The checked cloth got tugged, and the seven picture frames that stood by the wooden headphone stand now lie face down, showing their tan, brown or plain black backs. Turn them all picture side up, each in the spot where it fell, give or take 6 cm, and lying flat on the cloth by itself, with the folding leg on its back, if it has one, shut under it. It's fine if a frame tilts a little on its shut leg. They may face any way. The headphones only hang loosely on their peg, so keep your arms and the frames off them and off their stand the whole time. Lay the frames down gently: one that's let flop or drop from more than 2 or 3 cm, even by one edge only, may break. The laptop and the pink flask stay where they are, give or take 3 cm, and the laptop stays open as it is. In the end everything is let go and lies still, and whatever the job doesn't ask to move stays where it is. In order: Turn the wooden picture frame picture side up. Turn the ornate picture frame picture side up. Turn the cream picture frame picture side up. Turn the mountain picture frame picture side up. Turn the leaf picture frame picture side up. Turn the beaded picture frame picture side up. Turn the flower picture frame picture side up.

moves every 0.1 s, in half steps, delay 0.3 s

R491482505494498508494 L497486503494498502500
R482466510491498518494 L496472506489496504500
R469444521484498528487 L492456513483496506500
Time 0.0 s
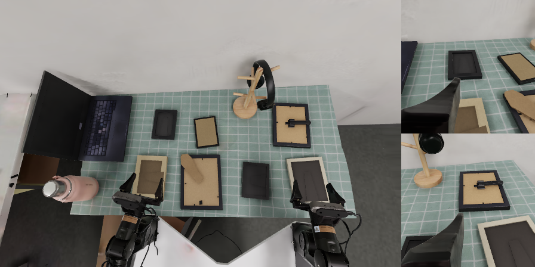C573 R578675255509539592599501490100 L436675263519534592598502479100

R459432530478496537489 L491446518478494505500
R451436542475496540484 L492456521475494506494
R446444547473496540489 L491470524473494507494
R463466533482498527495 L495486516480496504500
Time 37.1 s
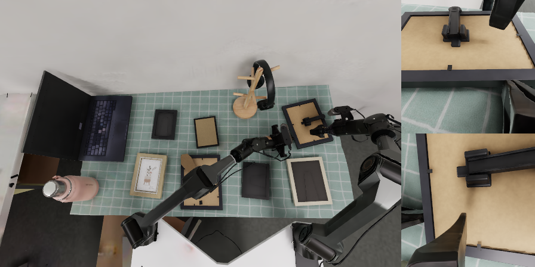C573 R614716312465591521593532519094 L586720304587546520518507402000

R468500492494494508500 L501514491
R468500492495494510500 L501514491
R468498492495494510500 L501514491
R468496492494494508500 L501514489
R468494492494494508500 L501514489
R467486490494494506495 L499514490
R467480490494494506495 L499514490
R463466489493494504493 L498514488
R458460489492494503495 L496514489
R453446486492494501492 L494514489
R448438483491492499493 L494514489
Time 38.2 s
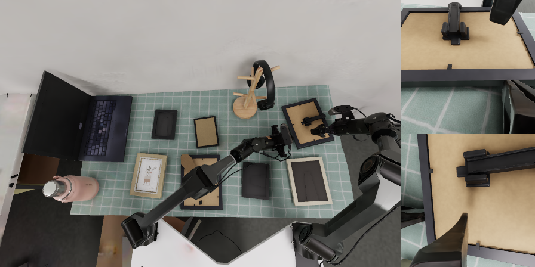C573 R615714312467592521594529519089 L586720304587546520519507402000

R437434481489492497489 L492514488
R425434478486494496492 L490514489
R416440475486494496489 L488512489
R411448473485496494492 L487510492
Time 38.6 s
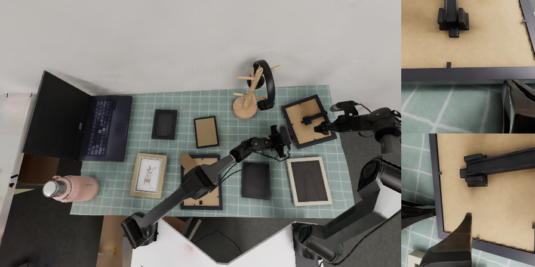C573 R613704312472594520595524520081 L585720304587546520519507402000

R408462471485496494489 L486508496
R408472471485498492492 L487506498
R410484471485500492490 L489506499
R414492469486500490493 L490506501
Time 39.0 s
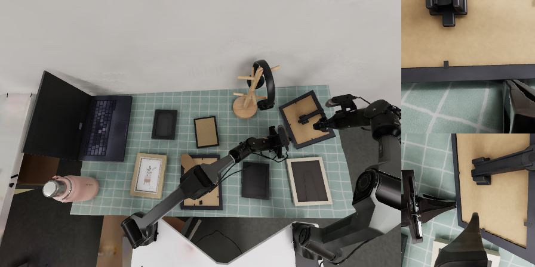C573 R602689310481596518596515522067 L583721303586546520519507402000

R426504474486502490492 L491506503
R437512476488502489494 L491506503
R463522483497504484495 L488496502
R484530489505504477500 L484488501
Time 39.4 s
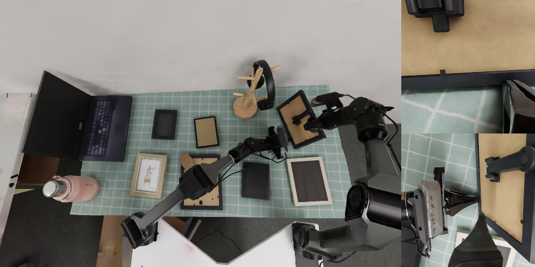C573 R588681307487598514597509524056 L582721303586546520519508402000

R500534494511506471500 L482480502
R512534498513506468500 L482472504
R515532499515506468500 L484466508
R513532500515506470500 L484458509
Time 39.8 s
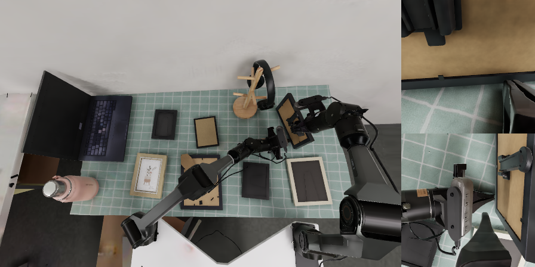C573 R578681304496599516597500525051 L581721301586547520519507402000

R511532501515504470500 L469460502495504497500
R511530501515504470500 L453464497489508497500
R511530501514502472500 L441468494482510497500
R511528501513502477500 L440472497482510497500
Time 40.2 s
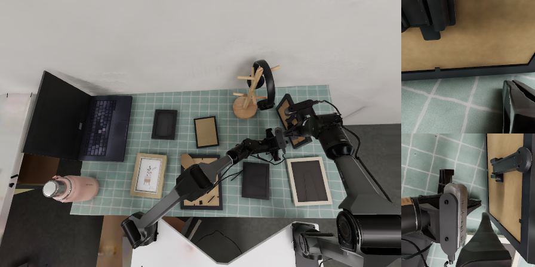C573 R577682304511596524596484524051 L578721300585550519518506402000

R511526501511502482500 L447472499484508497500
R511524501507504489500 L466470505490506495500
R508524499504504492495 L473470502492506494500
R506522500504502492495 L473472502492506496500
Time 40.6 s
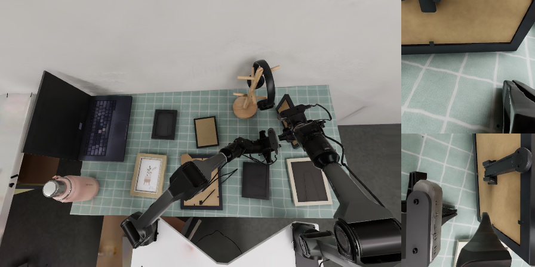C573 R576683304526590534591465522051 L568721296584554508513495401000

R506524500504502494500 L472474503492504496500
R506524500503502495500 L475474506494504496500
R506524500503502497500 L478474509494502496500
R506524500501502497500 L480474509495504497500
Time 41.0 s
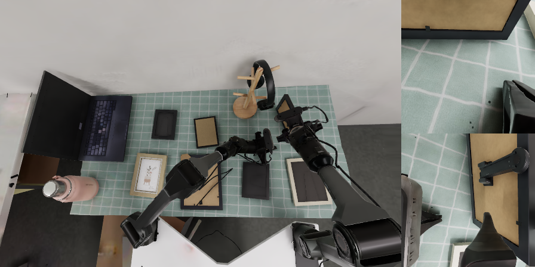C573 R576683304531588536589460521047 L565721293584554503510491401000

R506524500501502497500 L480476509495504497500
R504524501501502497500 L477476508495504497500
R506524500 L482476510
R506522500 L487476513
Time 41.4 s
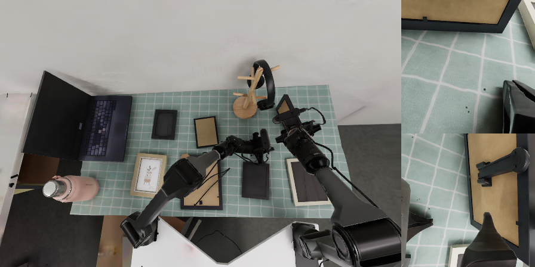C573 R576684304534586538588456520047 L562721292584555500508488401000

R507522502 L492476515
R507522502 L494474515
R506522500 L494474515
R506520500 L494476515
